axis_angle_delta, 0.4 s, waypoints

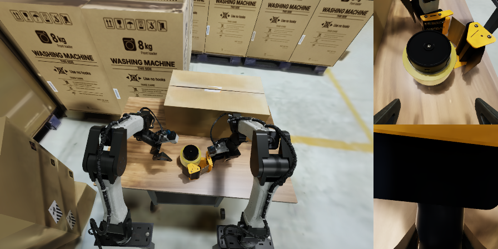R 340 -180 27, -10 24 -97, 95 32 -1, 46. L 329 71 90, -12 -76 -64, -99 14 2, 94. Camera -82 6 806, 62 0 -78, 3 -100 2

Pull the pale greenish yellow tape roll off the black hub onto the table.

right position: 0.0 0.1 0.2; rotation: 0.78 0.47 0.41 0.3; gripper: 4.7
